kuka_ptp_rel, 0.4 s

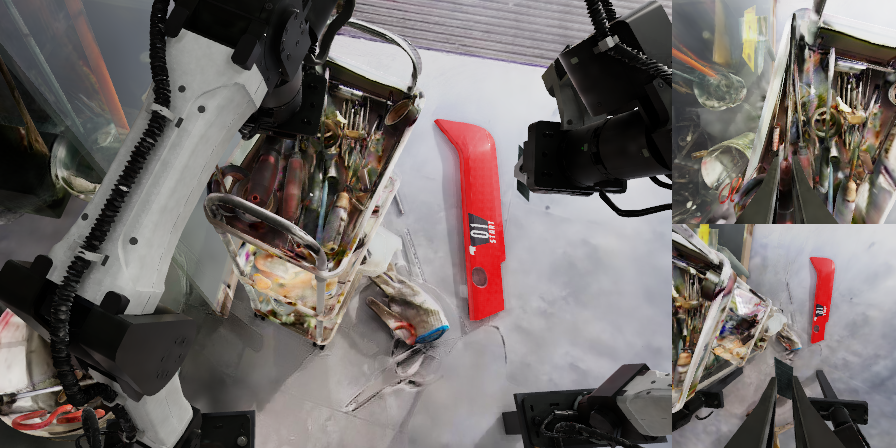R joints 32 83 98 -82 6 35, 265 -152 579, 38 13 -91, -3 -99 -15, 16. L joints -29 107 123 -88 -11 -15, 352 137 567, 35 1 -94, -20 -98 -9, 12. Camera 0 106 1044, 41 -6 -91, -6 -100 4

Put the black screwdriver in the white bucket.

R: PTP_REL {A1 0.04, A2 -0.39, A3 -0.33, A4 0.20, A5 0.10, A6 0.34}
R: GRIP(0.9)
L: PTP_REL {A1 0.07, A2 -0.03, A3 -0.05, A4 0.17, A5 0.14, A6 -0.03}
L: GRIP(0.0)
